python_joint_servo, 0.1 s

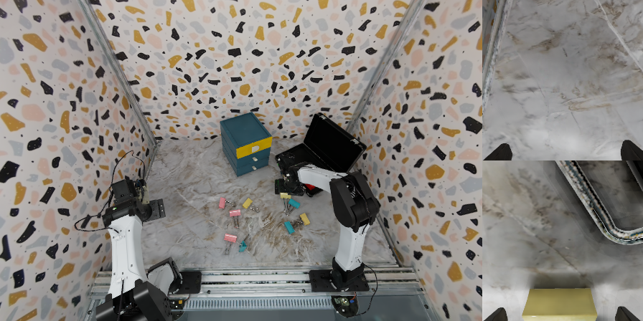R joints 22 113 73 -39 5 28, 372 -169 32, 21 -2 -98, -10 -100 0, 75. L joints 26 56 48 -56 5 10, 214 397 164, 44 12 -89, 26 -96 0, 76. Camera -123 51 877, 64 0 -77, -1 -100 -1
right.servo_j([0.388, 1.977, 1.280, -0.689, 0.095, 0.486])
right.gripper.move(0.075)
left.servo_j([0.462, 0.984, 0.845, -0.970, 0.086, 0.180])
left.gripper.move(0.076)

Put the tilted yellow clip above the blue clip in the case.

right.servo_j([0.389, 2.009, 1.289, -0.684, 0.093, 0.492])
right.gripper.move(0.076)
